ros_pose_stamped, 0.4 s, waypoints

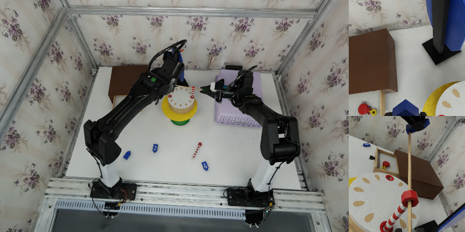R 424 -79 225, 18 97 -13, 89 -10 45, 11. L 432 106 287, 76 15 -64, -1 -97 -23, 21. Camera -140 16 950, 50 3 -86, 5 -100 -1
right_pose: {position: {x: 0.4237, y: -0.0793, z: 0.2252}, orientation: {x: -0.450, y: -0.603, z: -0.590, w: 0.292}}
right_gripper: {position: 0.0109}
left_pose: {position: {x: 0.4315, y: 0.1064, z: 0.2871}, orientation: {x: -0.903, y: 0.051, z: -0.413, w: 0.105}}
left_gripper: {position: 0.0212}

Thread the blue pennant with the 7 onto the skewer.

right_pose: {position: {x: 0.4233, y: -0.0788, z: 0.2244}, orientation: {x: -0.450, y: -0.602, z: -0.592, w: 0.291}}
right_gripper: {position: 0.0000}
left_pose: {position: {x: 0.4322, y: 0.1033, z: 0.2853}, orientation: {x: -0.904, y: 0.051, z: -0.412, w: 0.104}}
left_gripper: {position: 0.0144}
